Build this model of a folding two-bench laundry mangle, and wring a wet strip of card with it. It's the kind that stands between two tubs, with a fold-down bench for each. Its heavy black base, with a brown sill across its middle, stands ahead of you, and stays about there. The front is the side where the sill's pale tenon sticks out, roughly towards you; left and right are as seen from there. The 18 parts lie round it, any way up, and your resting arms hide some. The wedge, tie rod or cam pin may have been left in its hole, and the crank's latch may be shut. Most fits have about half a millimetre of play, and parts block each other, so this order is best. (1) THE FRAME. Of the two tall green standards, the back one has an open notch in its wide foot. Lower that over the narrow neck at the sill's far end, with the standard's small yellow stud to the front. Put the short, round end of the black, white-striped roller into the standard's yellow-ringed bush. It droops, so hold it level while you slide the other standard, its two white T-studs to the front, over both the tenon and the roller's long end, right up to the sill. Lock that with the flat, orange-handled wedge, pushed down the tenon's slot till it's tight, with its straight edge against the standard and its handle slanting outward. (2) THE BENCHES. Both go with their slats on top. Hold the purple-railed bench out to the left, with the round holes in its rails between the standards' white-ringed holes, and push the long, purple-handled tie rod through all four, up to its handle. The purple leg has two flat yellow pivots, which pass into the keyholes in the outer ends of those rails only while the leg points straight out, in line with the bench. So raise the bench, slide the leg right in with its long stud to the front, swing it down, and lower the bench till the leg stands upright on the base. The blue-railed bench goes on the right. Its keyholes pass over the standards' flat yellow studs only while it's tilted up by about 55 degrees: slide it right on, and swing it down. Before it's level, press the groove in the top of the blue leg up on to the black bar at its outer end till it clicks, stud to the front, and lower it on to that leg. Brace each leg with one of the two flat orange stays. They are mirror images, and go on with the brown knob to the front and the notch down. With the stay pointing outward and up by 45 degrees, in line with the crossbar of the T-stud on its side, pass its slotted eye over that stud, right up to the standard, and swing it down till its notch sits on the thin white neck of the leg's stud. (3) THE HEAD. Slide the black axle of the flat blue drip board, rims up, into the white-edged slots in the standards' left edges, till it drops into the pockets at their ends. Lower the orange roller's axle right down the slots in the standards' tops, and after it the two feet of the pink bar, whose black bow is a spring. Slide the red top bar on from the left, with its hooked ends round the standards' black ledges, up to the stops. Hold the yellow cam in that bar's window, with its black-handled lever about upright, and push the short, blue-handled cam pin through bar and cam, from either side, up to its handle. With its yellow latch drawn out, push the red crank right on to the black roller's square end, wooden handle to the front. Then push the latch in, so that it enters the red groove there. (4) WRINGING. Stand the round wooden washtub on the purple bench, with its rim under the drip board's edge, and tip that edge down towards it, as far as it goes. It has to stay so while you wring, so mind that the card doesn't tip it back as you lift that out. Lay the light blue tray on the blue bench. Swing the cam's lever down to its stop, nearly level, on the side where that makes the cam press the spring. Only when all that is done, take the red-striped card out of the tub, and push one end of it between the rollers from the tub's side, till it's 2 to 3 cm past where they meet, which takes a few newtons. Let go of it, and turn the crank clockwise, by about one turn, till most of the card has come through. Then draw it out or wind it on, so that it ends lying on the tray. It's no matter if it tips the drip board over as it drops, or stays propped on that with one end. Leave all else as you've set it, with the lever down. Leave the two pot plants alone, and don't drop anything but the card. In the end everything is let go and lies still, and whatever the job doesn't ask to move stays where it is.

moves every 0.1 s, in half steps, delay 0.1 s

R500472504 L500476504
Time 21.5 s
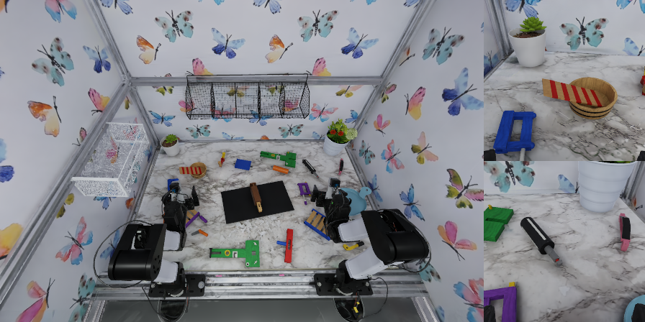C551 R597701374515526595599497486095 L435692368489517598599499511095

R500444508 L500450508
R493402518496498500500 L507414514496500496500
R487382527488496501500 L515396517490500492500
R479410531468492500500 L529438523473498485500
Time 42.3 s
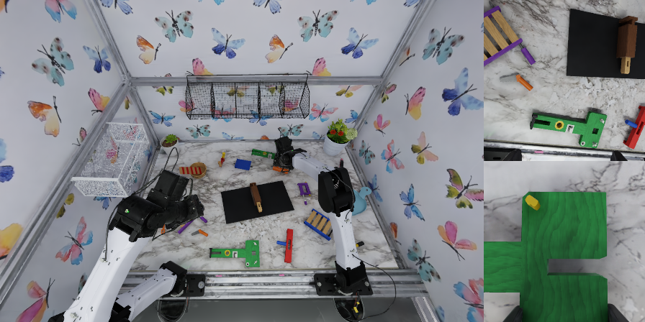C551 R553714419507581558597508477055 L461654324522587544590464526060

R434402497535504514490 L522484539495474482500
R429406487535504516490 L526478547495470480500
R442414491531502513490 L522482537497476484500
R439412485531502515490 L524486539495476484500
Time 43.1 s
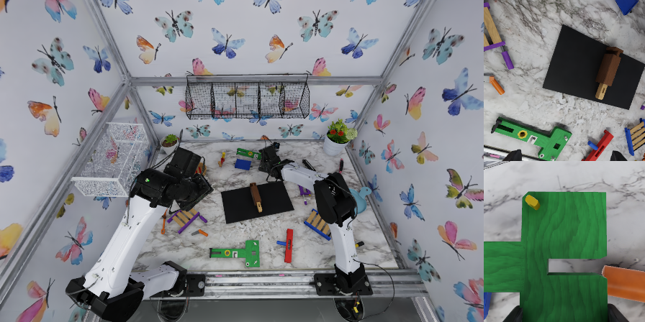C551 R532706410500570571596520481055 L467651338520588543576458549060

R443406475533504522490 L524492541495474482500
R440408463533504524490 L528490551495470482500
R451410476529504521490 L522494541495476484500
R449408472531502523490 L522496541495476484500
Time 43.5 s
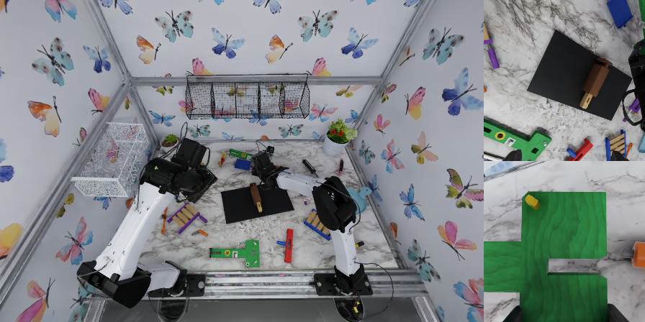C551 R525703404496565576595525484055 L469650343520588543569456558060

R452408466531504525490 L522498543495474482500
R448408454531504527490 L528496553493472482500
R457412468527504525490 L524500543495476484500
R456412462527502527490 L524502543495478484500
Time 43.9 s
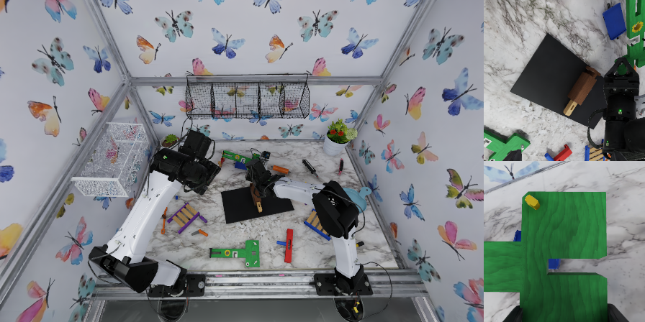C551 R516700397491558581594533487055 L472650350519588543558455567060

R462414456527502529490 L524504541493476484500
R461418442525500529490 L528504551493474484500
R466420456523500527490 L524506543495478486500
R462418452523500529490 L522510543495480486500
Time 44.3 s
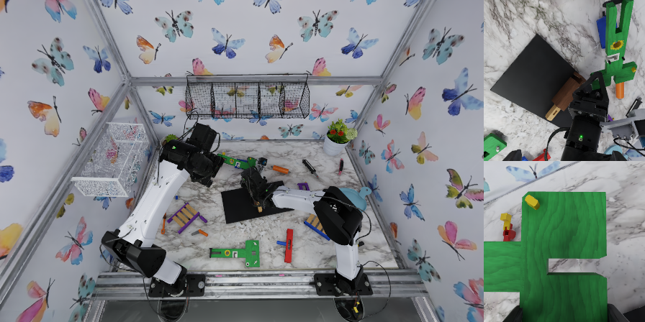C551 R509696387484551584591541492055 L476651359519589542547454575060

R468420452523500529490 L520508541495480486500
R474424449521500527490 L522506547497480486500
R474424453519500527490 L522510543497482488500
R481428471517502525490 L517508529496488490500
